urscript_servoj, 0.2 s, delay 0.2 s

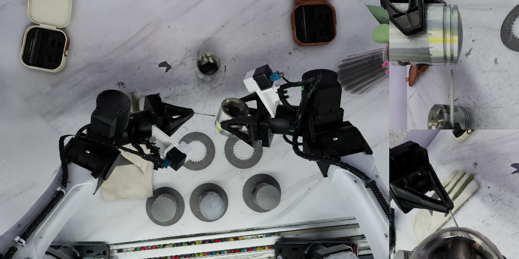R joints 13 95 60 -16 -58 -5, 338 -80 157, 13 90 -41, 69 -38 -62, 59. L joints -25 99 52 13 43 83, 343 13 133, 26 -88 -41, -61 18 -77, 2. Camera 274 12 865, 5 -2 -100, -1 -100 2
servoj([0.2208, 1.6567, 1.0388, -0.2831, -1.0147, -0.0908]) # right
rq_move(96) # right
servoj([-0.4372, 1.7231, 0.9050, 0.2253, 0.7424, 1.4451]) # left
rq_move(249) # left

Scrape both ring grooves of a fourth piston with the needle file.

rq_move(204) # right
servoj([-0.4359, 1.7218, 0.9033, 0.2291, 0.7779, 1.4104]) # left
rq_move(255) # left
